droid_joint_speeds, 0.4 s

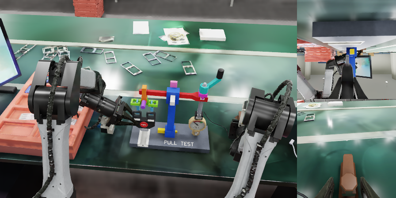R joints -19 124 41 63 -13 -5, 466 -323 29, 94 -9 -34, -10 -100 0, 44. L joints 2 119 79 -54 60 -85, 370 67 91, -1 -86 -50, 100 -1 1, 18. Camera -262 -45 730, 76 8 -64, 10 -99 0

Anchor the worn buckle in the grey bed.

[0.00, 0.00, 0.00, -0.01, 0.01, 0.00, 1.00, 0.00, 0.03, 0.06, -0.02, 0.00, 0.00, 1.00]
